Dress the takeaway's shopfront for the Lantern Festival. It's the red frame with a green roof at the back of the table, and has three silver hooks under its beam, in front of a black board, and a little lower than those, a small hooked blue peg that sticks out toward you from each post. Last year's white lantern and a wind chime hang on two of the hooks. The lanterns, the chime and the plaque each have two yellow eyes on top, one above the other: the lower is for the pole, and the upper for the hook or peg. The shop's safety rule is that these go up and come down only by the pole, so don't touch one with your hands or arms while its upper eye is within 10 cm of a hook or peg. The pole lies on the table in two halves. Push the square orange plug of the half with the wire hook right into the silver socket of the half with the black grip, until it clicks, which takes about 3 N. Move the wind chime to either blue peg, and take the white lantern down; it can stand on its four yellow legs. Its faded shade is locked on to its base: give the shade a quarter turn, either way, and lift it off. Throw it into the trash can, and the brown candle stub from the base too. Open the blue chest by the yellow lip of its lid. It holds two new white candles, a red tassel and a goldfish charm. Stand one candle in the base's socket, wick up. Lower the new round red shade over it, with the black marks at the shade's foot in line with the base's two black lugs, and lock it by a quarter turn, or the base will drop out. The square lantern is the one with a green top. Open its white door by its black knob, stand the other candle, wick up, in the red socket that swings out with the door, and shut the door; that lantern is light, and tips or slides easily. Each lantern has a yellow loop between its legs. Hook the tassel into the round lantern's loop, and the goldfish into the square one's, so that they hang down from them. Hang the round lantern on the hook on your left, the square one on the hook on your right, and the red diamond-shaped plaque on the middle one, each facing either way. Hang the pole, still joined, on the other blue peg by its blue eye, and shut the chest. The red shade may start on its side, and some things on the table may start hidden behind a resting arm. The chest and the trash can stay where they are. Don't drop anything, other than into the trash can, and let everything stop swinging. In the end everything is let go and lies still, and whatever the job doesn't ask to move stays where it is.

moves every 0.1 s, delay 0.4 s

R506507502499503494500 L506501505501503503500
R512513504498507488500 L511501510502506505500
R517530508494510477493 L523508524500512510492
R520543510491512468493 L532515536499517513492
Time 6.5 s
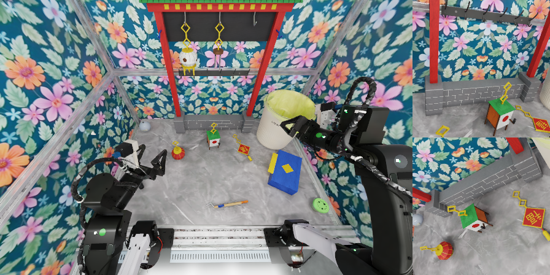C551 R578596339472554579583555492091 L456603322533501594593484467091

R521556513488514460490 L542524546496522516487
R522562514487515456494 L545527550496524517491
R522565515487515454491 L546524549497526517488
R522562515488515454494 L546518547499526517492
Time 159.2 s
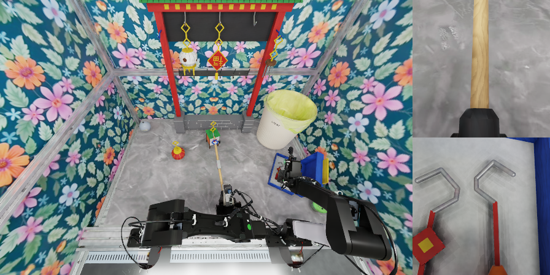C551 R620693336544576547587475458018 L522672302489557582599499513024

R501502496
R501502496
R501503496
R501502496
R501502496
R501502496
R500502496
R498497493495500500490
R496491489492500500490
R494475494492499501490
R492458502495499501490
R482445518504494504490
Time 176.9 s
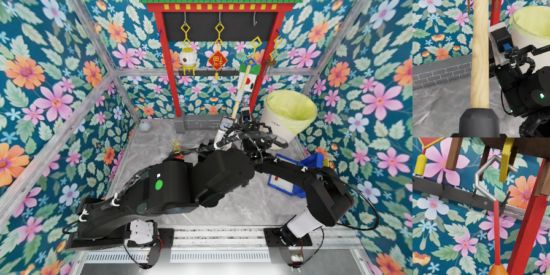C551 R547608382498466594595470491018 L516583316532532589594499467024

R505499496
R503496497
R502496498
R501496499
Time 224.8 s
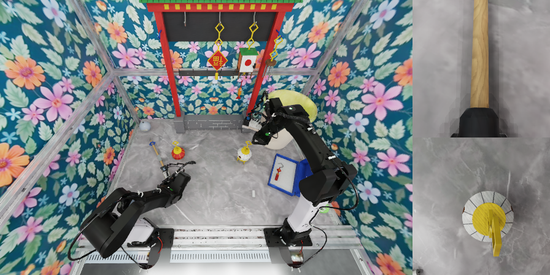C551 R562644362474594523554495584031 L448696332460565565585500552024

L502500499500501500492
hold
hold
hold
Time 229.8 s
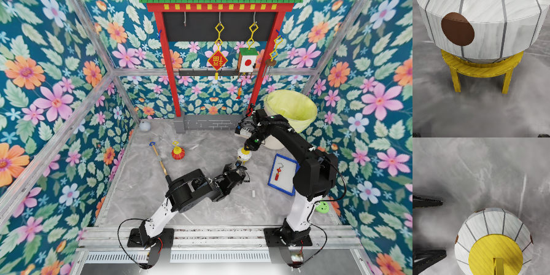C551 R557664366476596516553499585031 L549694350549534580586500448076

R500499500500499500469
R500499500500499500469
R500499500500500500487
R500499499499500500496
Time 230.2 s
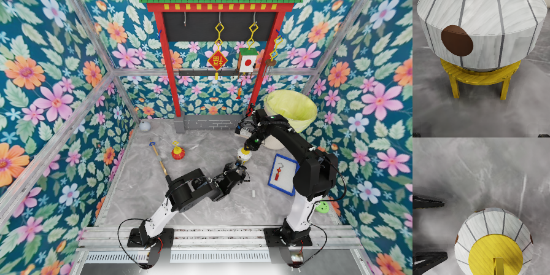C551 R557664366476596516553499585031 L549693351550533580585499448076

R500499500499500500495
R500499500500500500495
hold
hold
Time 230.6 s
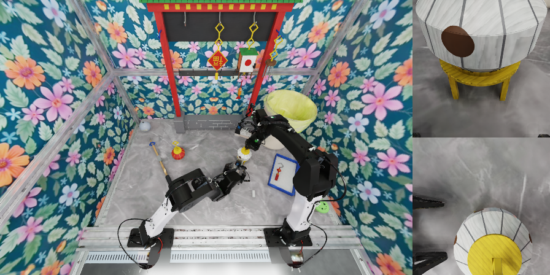C551 R557664366476596516553499585004 L549693351550533580585499448076

hold
hold
hold
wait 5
L505502504500501501500
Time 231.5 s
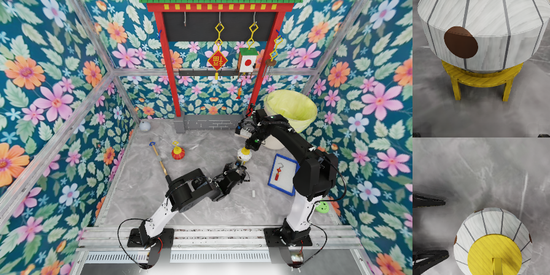C551 R558664365477596515553499585005 L549693351549533580585500448076

L509504509499502501500
L512504515
L511505516
L507505511
L506505508500502503500
L505505506500502503500
L506504507
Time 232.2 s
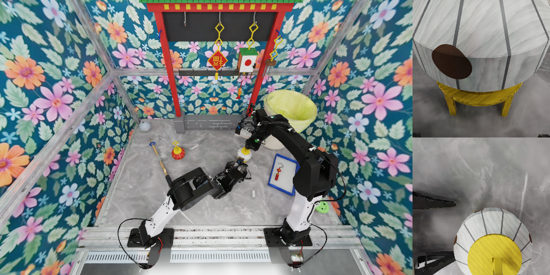C551 R558664365477596515553499585005 L552693354550533580585499447076

L504503506
L504502505
L504502505500500501500
L505501506
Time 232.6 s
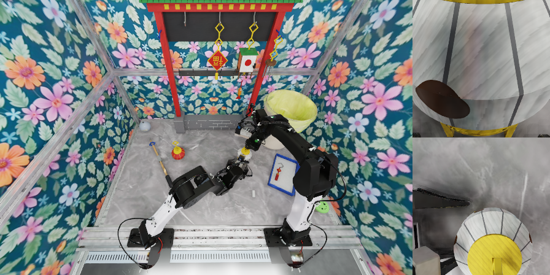C551 R558664365477596515553499585005 L554694358550534579585499447076

L504501507501500500500
L502502504
L500502502
hold
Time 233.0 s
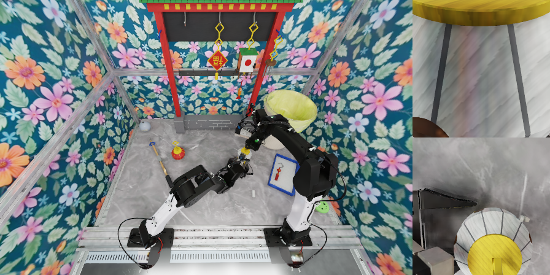C551 R558664365477596516553499585005 L556694360550534579585499447076

hold
hold
L501500500501501500475
L501500500501500500475
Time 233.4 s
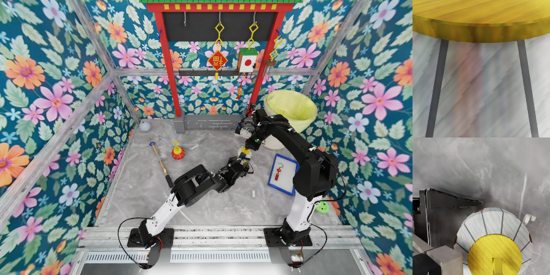C551 R558664366476596516553499585005 L556694362550534580585499447076

L501500500500500500486
hold
L501498500
hold
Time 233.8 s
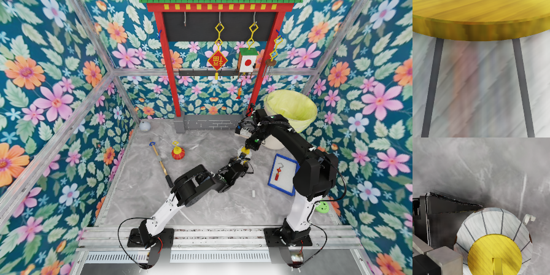C551 R558664366476596516553499585005 L556694362550534580585500447059

L500499500500500500492
L501499500500500500492
L501499500500500500495
L500499500500500500495
L500499499500500500495
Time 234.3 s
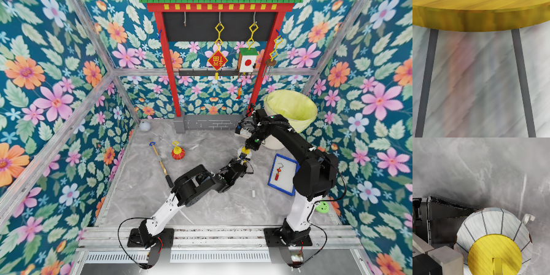C551 R558664366476596516553499585005 L556695362550534580585500447051

R501500502500510500495 L500500499500500500505
R501500504500520501495
R502500504500531501495
R502500503500539502495
R503499502501543501495
R504499501501545501495
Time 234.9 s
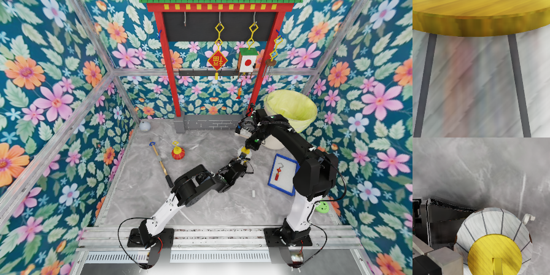C551 R558664366477596516556499583005 L556694362550534580585500447049

R504500500501545501495
R505500499501546501495
R506500498501546501495
R506500496501546501495
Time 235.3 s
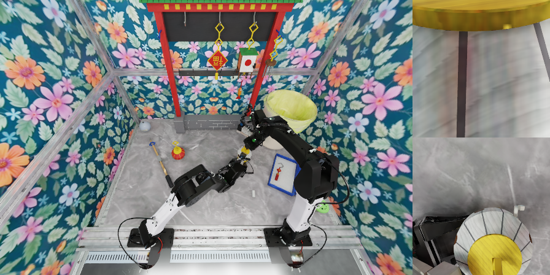C551 R558664366483596522580500560005 L556695362550534580585500447049

R506500495500546501495
R506500494500546501495
R506500494500545500495
R506500493499545500495
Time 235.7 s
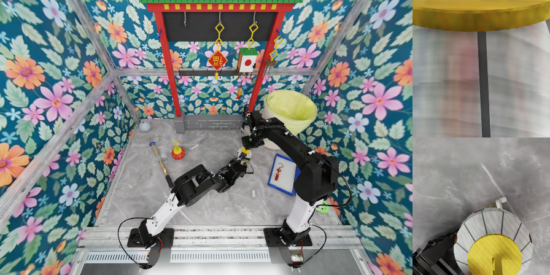C551 R559664366494596527597500523005 L556695362550534580585500447049

R504501494499542499495
R504502494498539499495
R503501494498530499495
R502501494499522499495
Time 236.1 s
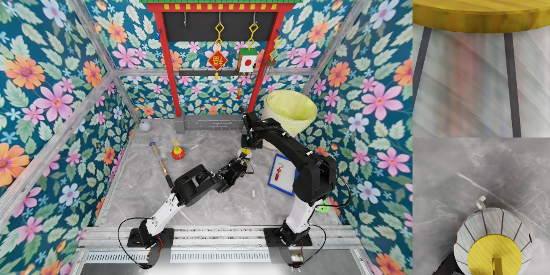C551 R559664366505596528598501482005 L556694362550534580585500447049

R501498495499515499495
R500496496499510498495
R501496498499501498495
R502497500500494498495
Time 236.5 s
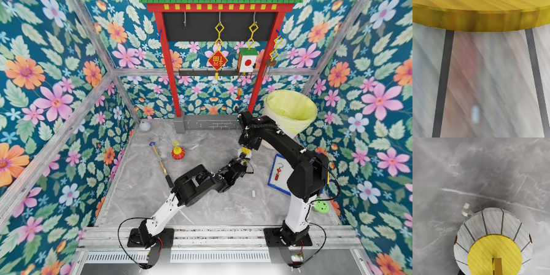C551 R560664366513596525587500451005 L556694362550533580585500447049

R503497499500492498495
R504495497500493498495
R502494497500498499495
R500493497500502500495
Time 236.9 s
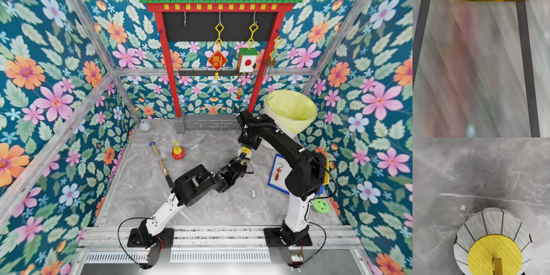C551 R560662365515596523583500444005 L556694362550533580585500447049

R500493497501503500495
R501494497500503499495
R502498496 L500500500500500500528
R502498496 L500500500500500500528
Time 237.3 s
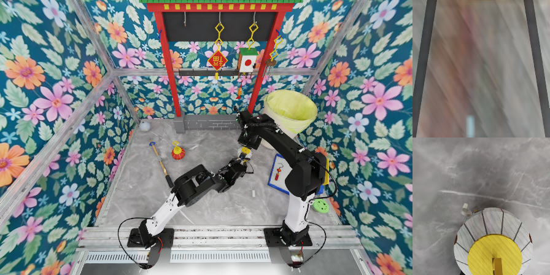C551 R559662366515596524586500448005 L556694362550533580585500447049

R503500495 L500500500500500500518
R503501495
R503501496
R503501497
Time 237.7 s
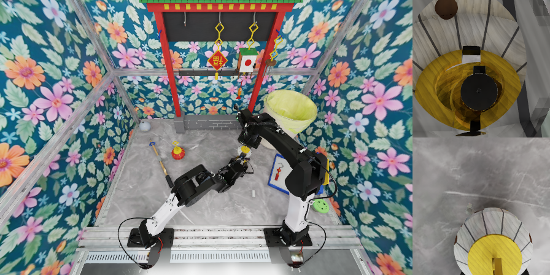C551 R559661366514596525585501447005 L556694362550533580585500447067

R503500499 L498497493501500499500
R503500500 L496495486501500498500
R502500500 L490494478
L487489472
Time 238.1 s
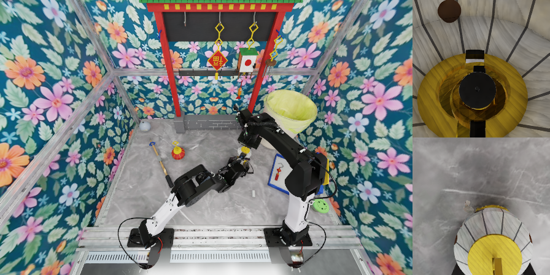C551 R559661365514596524584501446005 L556694362550533580585500447076

R501495501 L486491472501500499500
R500490501 L487492477500500500500
R500491501 L492492488
R500495500 L496491495
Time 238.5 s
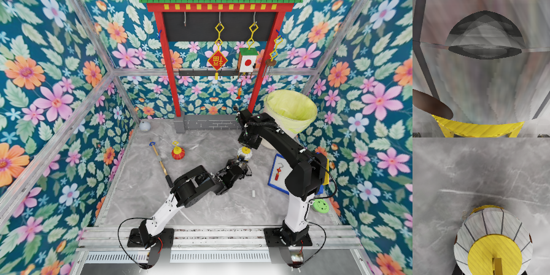C551 R559661365516596523584499446005 L553696358551534579584500446076

R501501498 L499490500502498498500
R500502499 L500490500502498498500
L500490500502498499500
L500491501502498499500
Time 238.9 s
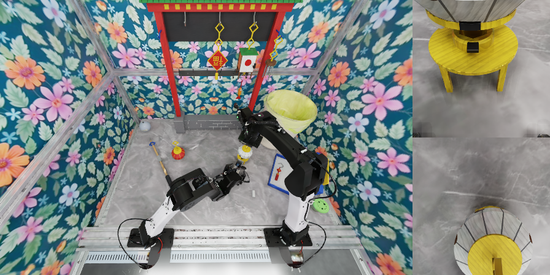C551 R559658365516596524584500446005 L550696350552536578583500445076

L500491501
L500491501
L500492502
L500494501
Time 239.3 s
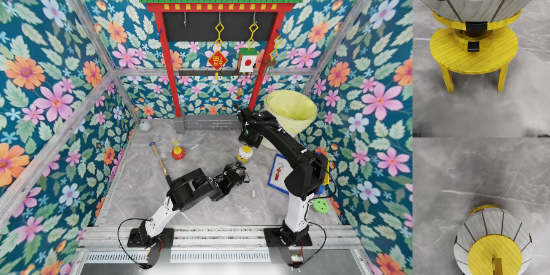C551 R560658365516596524584499446005 L550696350551535578584500445076

hold
hold
hold
hold
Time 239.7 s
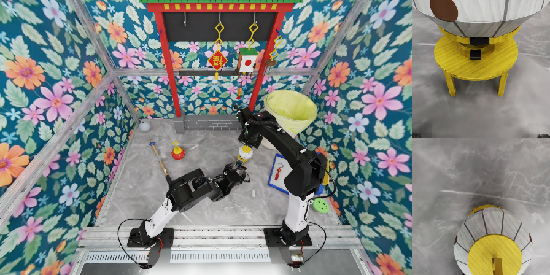C551 R560658365516596523584499446005 L549694350551534579584500446076

R500492501503500501495 L494498498500504499500
R500484502505500502495 L488495496500508499500
R503470503511499502495 L468493490499515500492
R506455503517499502495 L454488488499519500492
R512433501525499501495 L439488486498522501488
R517417499532498499495 L437488483498524501492
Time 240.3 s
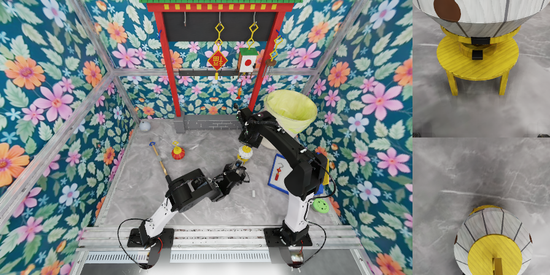C551 R559658365516596523584499446005 L548694349551534579584501445076

R520410496535497498495 L437493476496527502489
R521410496535497498495 L438497471495528503493
R522412499535497497495 L437500467493530503489
R523414502535497496495 L436505463491531504492
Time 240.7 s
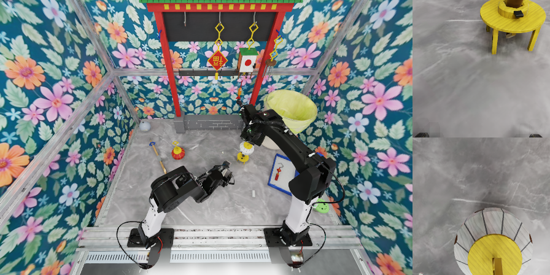C551 R561648366515592536584507447005 L528693346559540570577501436064

R526416508535496494495 L435504463490531503487
R529414512536496493495 L436502462490532502491
R538421523534496489495 L437494469491530500487
R545429532532497486495 L439486476492528498491
